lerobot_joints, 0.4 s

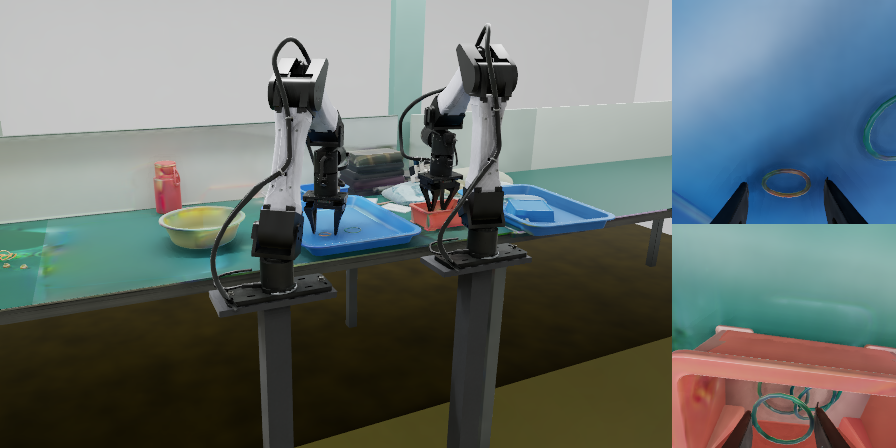R joints -13 92 55 -51 -1 -21, 266 -287 45, 6 1 -100, 14 -99 0, 38. L joints -36 115 78 -54 0 -3, 289 18 17, -1 1 -100, -55 -84 -1, 47. Camera -957 515 455, 88 -37 -30, -39 -92 0
{"right_j1.pos": -12.6, "right_j2.pos": 91.6, "right_j3.pos": 55.2, "right_j4.pos": -50.7, "right_j5.pos": -0.7, "right_j6.pos": -20.6, "right_grip.pos": 41, "left_j1.pos": -36.3, "left_j2.pos": 115.1, "left_j3.pos": 77.8, "left_j4.pos": -54.1, "left_j5.pos": 0.3, "left_j6.pos": -2.9, "left_grip.pos": 52}

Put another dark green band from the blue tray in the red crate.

{"right_j1.pos": -12.5, "right_j2.pos": 92.5, "right_j3.pos": 52.9, "right_j4.pos": -48.8, "right_j5.pos": -0.3, "right_j6.pos": -20.0, "right_grip.pos": 37, "left_j1.pos": -36.1, "left_j2.pos": 115.3, "left_j3.pos": 77.3, "left_j4.pos": -53.5, "left_j5.pos": 0.6, "left_j6.pos": -2.8, "left_grip.pos": 46}
